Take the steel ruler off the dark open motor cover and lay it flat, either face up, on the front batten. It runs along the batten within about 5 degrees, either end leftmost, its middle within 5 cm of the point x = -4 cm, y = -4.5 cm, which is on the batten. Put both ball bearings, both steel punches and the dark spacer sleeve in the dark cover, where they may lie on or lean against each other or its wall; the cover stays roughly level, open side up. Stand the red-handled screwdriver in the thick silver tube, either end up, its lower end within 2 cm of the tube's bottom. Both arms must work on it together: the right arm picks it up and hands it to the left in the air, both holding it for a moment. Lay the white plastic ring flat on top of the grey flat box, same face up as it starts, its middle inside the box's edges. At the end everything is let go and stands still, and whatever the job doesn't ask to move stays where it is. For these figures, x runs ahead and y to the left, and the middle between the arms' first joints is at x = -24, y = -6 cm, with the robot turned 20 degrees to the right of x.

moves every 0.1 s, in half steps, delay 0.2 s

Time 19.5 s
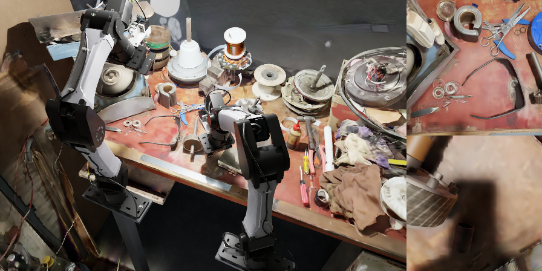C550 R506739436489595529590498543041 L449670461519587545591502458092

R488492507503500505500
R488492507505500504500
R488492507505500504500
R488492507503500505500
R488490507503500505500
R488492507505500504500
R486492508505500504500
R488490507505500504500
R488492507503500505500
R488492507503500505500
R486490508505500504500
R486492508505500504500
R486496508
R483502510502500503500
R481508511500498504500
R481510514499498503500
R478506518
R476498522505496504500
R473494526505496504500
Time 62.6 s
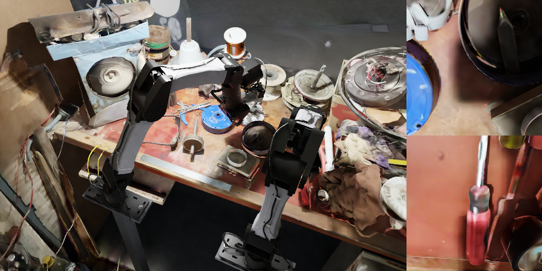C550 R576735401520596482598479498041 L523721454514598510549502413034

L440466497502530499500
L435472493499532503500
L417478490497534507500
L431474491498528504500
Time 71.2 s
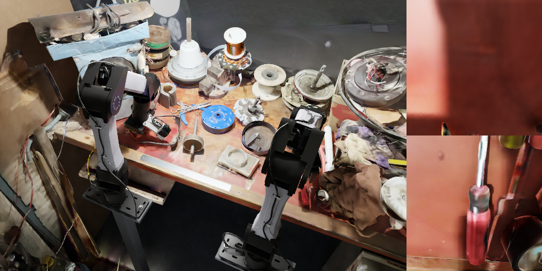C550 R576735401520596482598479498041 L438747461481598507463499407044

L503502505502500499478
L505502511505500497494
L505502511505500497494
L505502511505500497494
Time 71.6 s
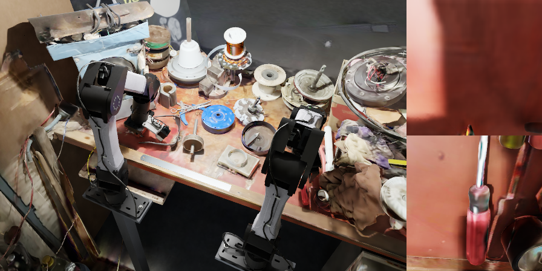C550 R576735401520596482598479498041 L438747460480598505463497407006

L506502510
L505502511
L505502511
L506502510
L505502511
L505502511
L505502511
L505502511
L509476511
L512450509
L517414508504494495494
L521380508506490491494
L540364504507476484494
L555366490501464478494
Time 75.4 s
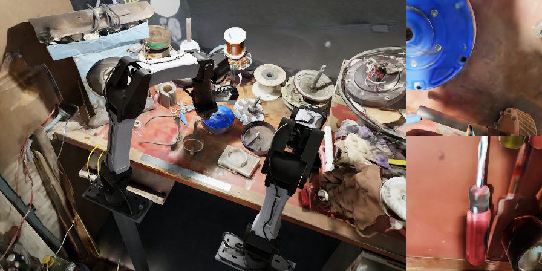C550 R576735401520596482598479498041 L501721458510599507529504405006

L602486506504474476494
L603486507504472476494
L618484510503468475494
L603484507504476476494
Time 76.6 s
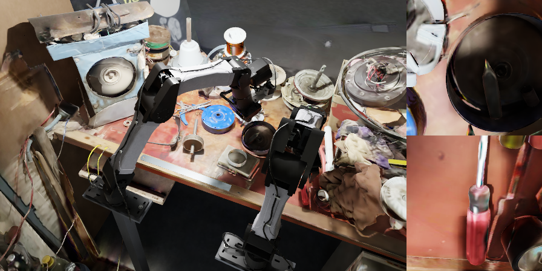C550 R576735401520596482598479498041 L537722457525596514557497418006

L534574498492490517494
L516582495491492520494
L507572493492494517494
L507542493496494509514
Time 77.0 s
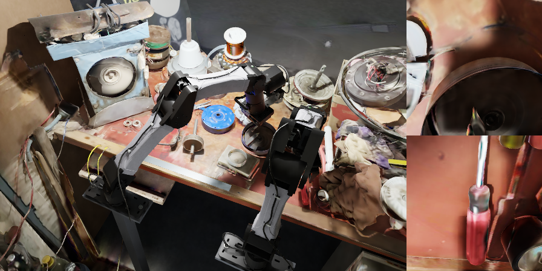C550 R576735401520596482598479498041 L546734459519598512562497422006

L513514494499494503512
L516496495502494499509
L517494497
L514500496
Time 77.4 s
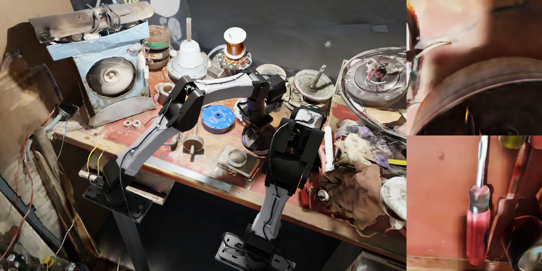C550 R576735401520596482598479498041 L545739459514599509563498422018

L513506494
L513478494505496492500
L513452494509496488500
L510416494514496480505
L518370498519496470505
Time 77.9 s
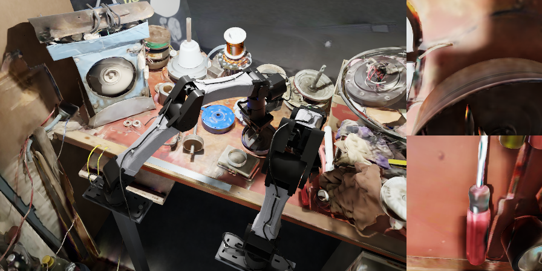C550 R576735401520596482598479498041 L544740458512599508563499422018

L512352504524490462507
L505356509525484461500
L483398510523470472505
L474430516518456480500
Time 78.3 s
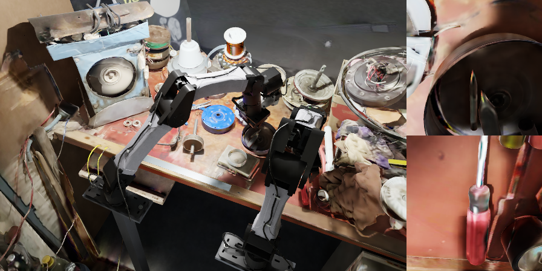C550 R576735401520596482598479498041 L540726457520597514564497424026

L463460520515446486500
L454470521516442488500
L450466521516440488505
L447458528519438486505
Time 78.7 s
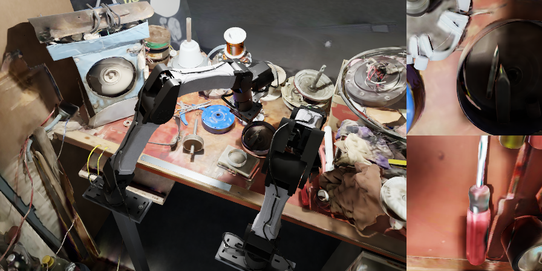C550 R576735401520596482598479498041 L531723456516596521578501437029

L447452532521436485505
L441458534521436485500
L440462532520436487500
L436466530520436487500
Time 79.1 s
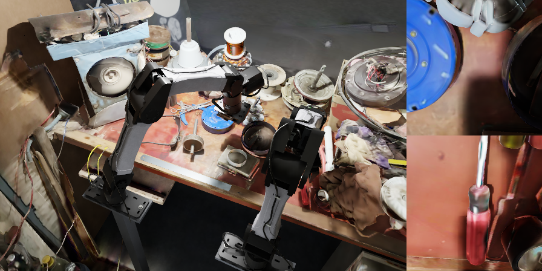C550 R576735401520596482598479498041 L521723457509596527590504456035

L436466530519436489505
L432468527520436490505
L430468527518436491505
L426472521519436493500
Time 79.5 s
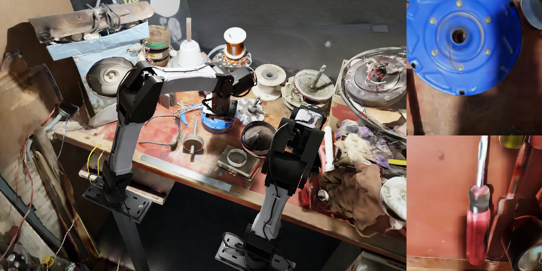C550 R576735401520596482598479498041 L510723459500595533598506483039

L420474518518436496500
L416474516518436498500
L415474514516438500505
L415476514516438500505
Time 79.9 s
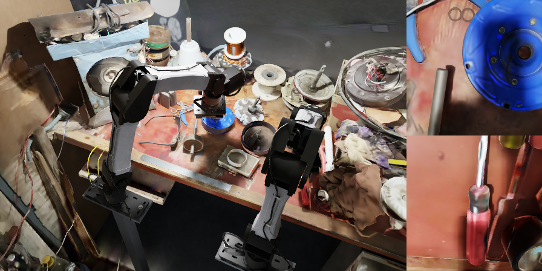C550 R576735401520596482598479498041 L499723462490593536599506512042

L411476512514438501505
L410478510514438501500
L409478509515438502500
L410478506514438503500
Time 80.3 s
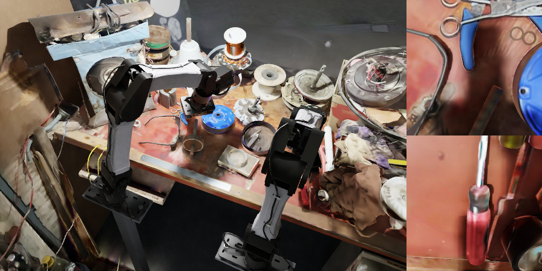C550 R576735401520596482598479498041 L485723464478592533590506543049

L410478506515440505505
L410478506515440505505
L408480502513440506505
L409478501513442506500
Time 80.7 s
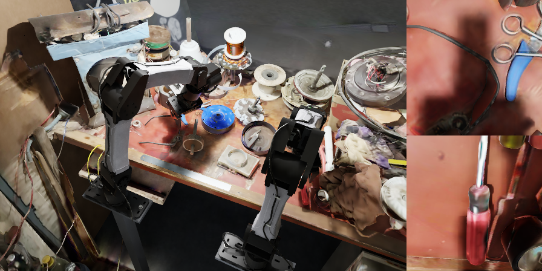C550 R576735401520596482598479498041 L474723466469591528577506564053

L409480501514442508500
L408480500512442509500
L413484499512442509505
L416490500512442509505
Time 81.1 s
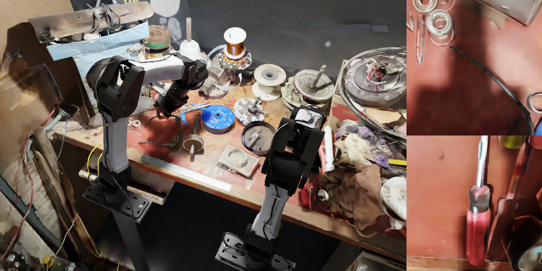C550 R576735401520596482598479498041 L462724467461590520555505583056

L421502501511452510500
L427516503506462510500
L440528506504478510500
L456534515505488509500
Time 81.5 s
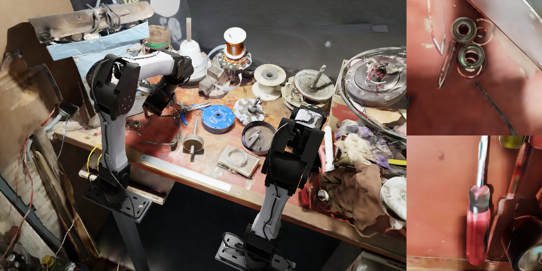C550 R576735401520596482598479498041 L450725468456589512532503595061

L470536520507494507500
L479532522507498507500
L481526523506500506500
L485522521506502506500
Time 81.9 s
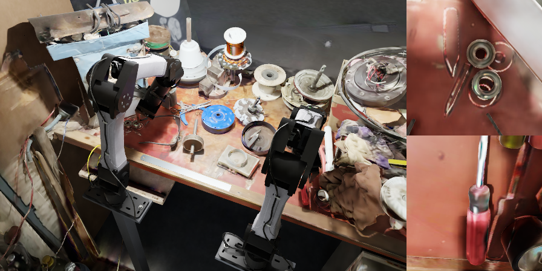C550 R576735401520596482598479498041 L442730469454588508523503597061

L485520518504502507500
L486520516502502508500
L485518514502502508500
L483518515502502508500
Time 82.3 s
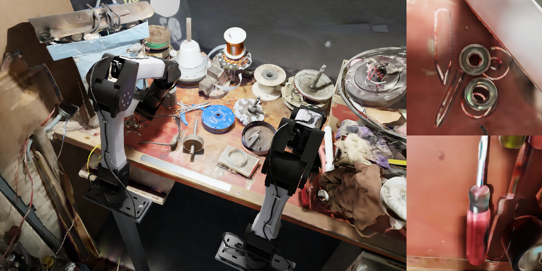C550 R576735401520596482598479498041 L441733470455589509523502597061

L484514512502502508500
L488510512502502508500
L491506508502502508500
L491504508502502508500
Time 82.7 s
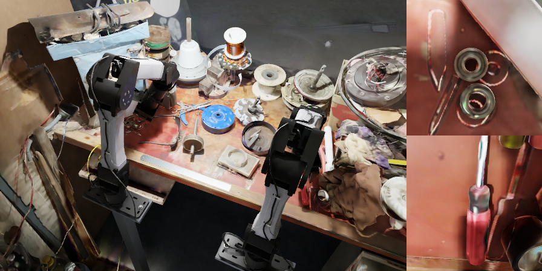C550 R576735401520596482598479498041 L440735471455589509523502597061

L490504506501502509500
L490502506501502509500
L490502506501502509500
L491502505501500509500
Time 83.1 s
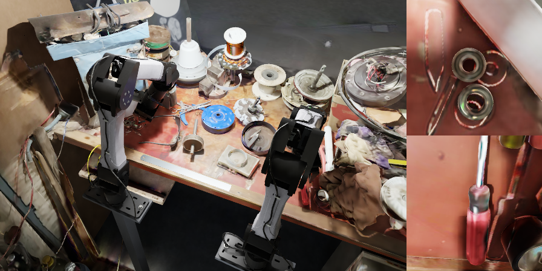C550 R576735401520596482598479498041 L440736472455589510524501597061

L491502505501500509500
L491502505501500509500
L490502506502500508500
L490500506502500508500
L491500505502500508500
L491500505502500508500
L491500505502500508500
L491500505502500508500
L491500505502500508500
L491500505502500508500
L491502505502500508500
L495502503
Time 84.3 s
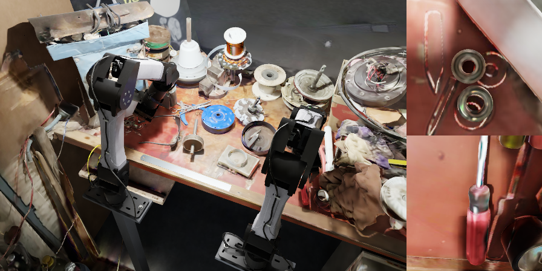C550 R576735401520596482598479498041 L440736472454588510524501597061

L497502502
hold
hold
hold
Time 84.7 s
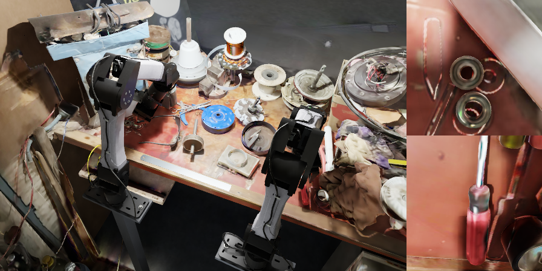C550 R576735401520596482598479498041 L439736472452587511524501597061

L500508500
L498514501
L497518502
L496518505500498500500
L496518505
L496514505
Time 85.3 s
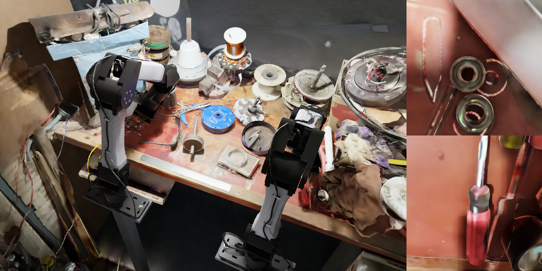C550 R576735401520596482598479498041 L438738472451587510524502597061

L495514503
L494514506
L494516506
L493518504500498500500
